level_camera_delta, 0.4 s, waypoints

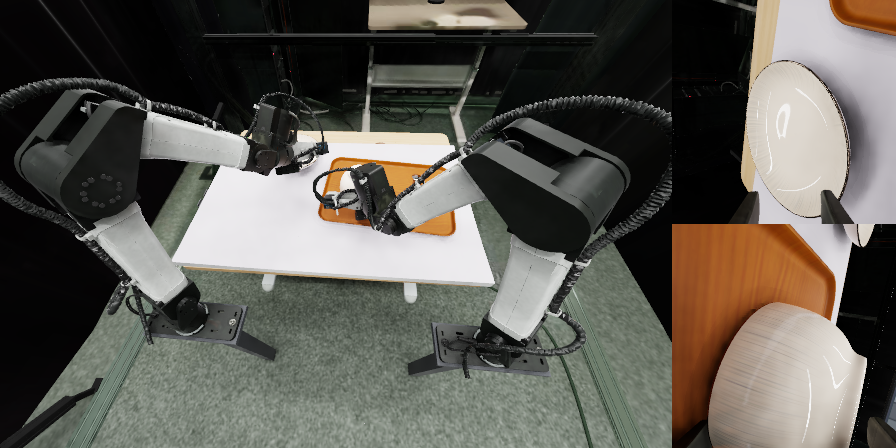R 55 511 471, -13 51 85, -9 -86 50, 85. L -136 458 567, 12 60 79, 13 78 -62, 34. Camera 559, -3 82 57, 100 3 0

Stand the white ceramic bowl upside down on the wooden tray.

R504495485501501501501 L495547497482480520501
